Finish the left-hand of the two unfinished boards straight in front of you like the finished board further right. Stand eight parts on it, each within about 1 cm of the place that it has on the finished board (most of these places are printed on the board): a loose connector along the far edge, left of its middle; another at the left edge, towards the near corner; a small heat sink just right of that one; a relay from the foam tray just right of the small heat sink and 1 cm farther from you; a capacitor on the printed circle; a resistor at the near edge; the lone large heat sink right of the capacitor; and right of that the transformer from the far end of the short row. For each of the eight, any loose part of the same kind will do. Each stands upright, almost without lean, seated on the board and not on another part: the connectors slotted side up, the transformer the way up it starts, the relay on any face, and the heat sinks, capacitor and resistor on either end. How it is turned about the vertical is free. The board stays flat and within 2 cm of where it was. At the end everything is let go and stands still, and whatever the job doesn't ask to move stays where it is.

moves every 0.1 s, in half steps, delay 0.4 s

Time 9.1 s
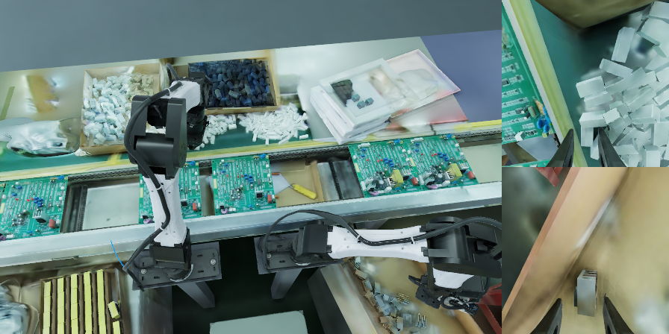C561 R646772287536593503449522416036 L457713387481598503514499599021

hold
hold
R500502500500500500475 L500500500500502500485
R500502500502500500475 L500500500500502500485
R500500500502500500488 L500500500500502500494
R500500500502500500491 L500500500500500500495
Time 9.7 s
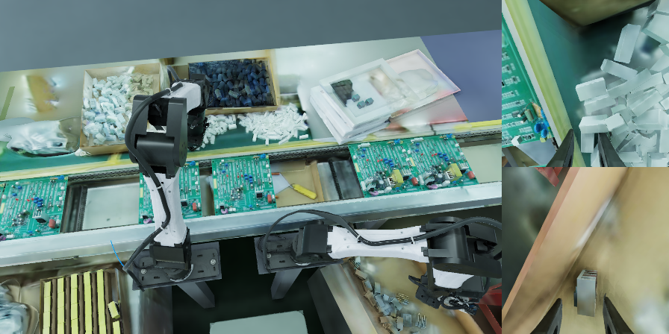C561 R646772287536593503449522416036 L457714387481598503514500599021

R500500500502500500491 L500500500500500500495
R500500500502500500491
R498482500 L501472508506500501490
R498462500 L502444516512500500490
R498446500 L500426518512500500490
R500430500 L501410520514500500490
R512402498499500492490 L521404529518512498490
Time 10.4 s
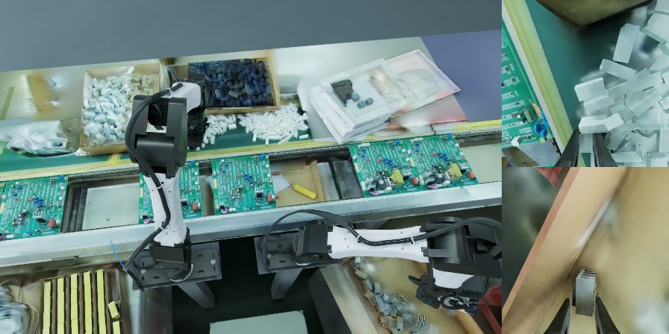C561 R646772287536593503449522416021 L457714387481598503515500599012

R519380496499500490490 L537406529516524498490
R514364500499500492490 L557422531516546500490
R512358501499500492490 L574434537518566498490
R492356515493486491490 L580442534516576500490
R474356531489474491490 L580442534514580500490
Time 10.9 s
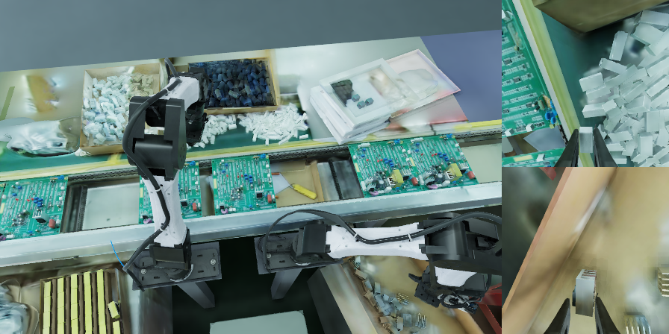C561 R642766288532595503449520417021 L457707387481598503516500599012

R452356548485462492490 L577446530512578500490
R443354555481456494490 L573452529512574498490
R436354557479452493490 L559464515508566499490
R436356557477452491490 L548472506506560499490
R428366560477452491490 L544496503502546498490
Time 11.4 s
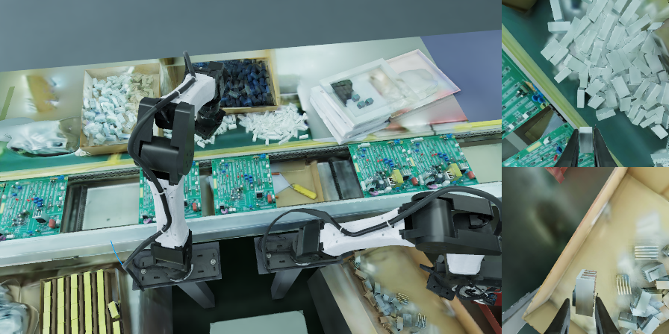C561 R639742291532595504454519413021 L470703390484598511554500584012

R422376563477454493490 L542520501498534500490
R415394570485448490490 L526532499498520500490
R414406576496442485490 L508544499496510500490
R410420577504432480490 L499536496
R407428583513424479490 L502522498
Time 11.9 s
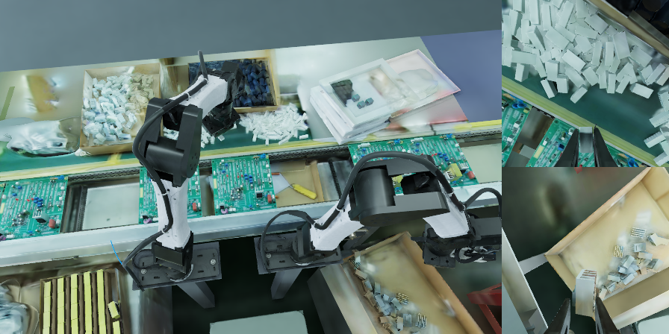C561 R624715305530595503482509402021 L479703391489598517580499559012

R400438590517416478490 L504506499
R395442598519412478490 L504500500
R386446605521410478490 L504498500
R382450606521410480490 L504498500
R380452604521412480490 L504498500
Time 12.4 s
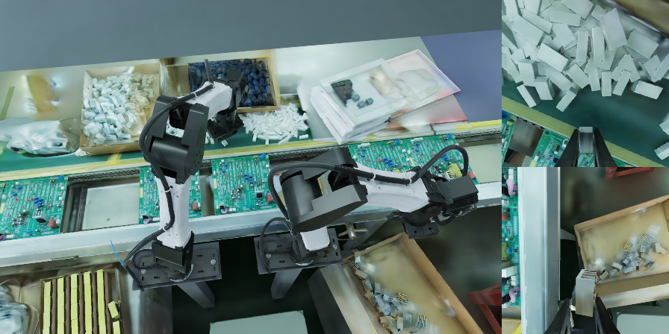C561 R604696322537591517526507404021 L481710391489598516584501554012

R381454600520414482490 L504498500
R391442595521420478490 L504498500
R402428591523428475490 L504498500
R416430578523436477490 L504498500
R427432567525444477490 L504498500
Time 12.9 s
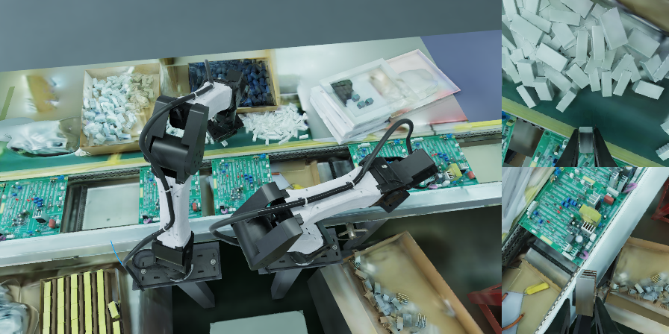C561 R584686341532584544571509430021 L481710391489598516584501554012

R439464549518454484490
R443496535509462491490
R463524520502478496490
R477546507496492501490
R492530503498498500490
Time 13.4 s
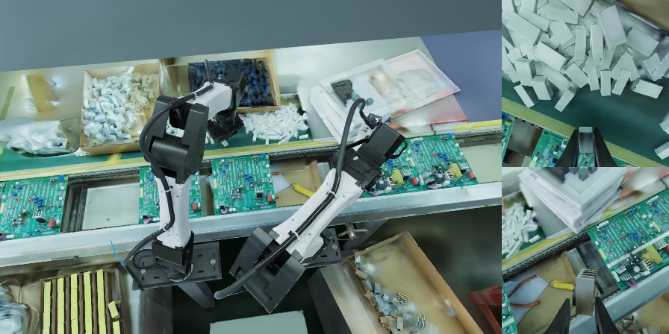C561 R567676357518574564595504469021 L481710391490598515584500554012

R501504506502500496490
R503492504
R500496502
R498496500
R498496500
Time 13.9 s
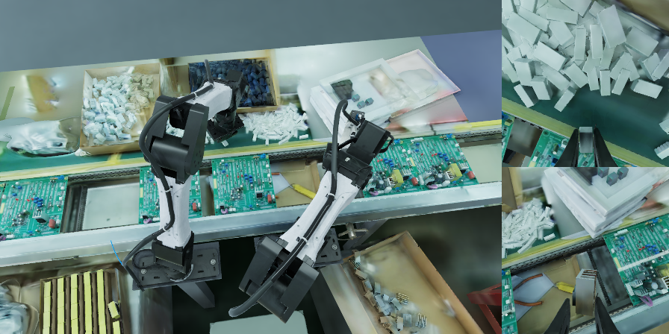C561 R562679362513573567598501480021 L481710391490598515584500554012

R498496500
R498496500
R498494500
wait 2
L500504500
L502510500
L502514496
L503518494
L501522494
L499520496
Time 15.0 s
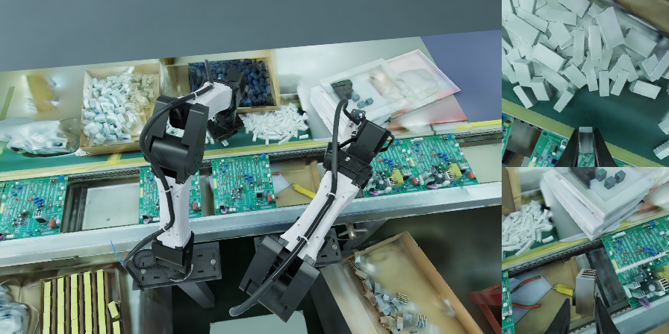C561 R562679362513572568598501480021 L482710391490598516584500554012

L495520495
L497518496
L497516494
L499514494
L497514496
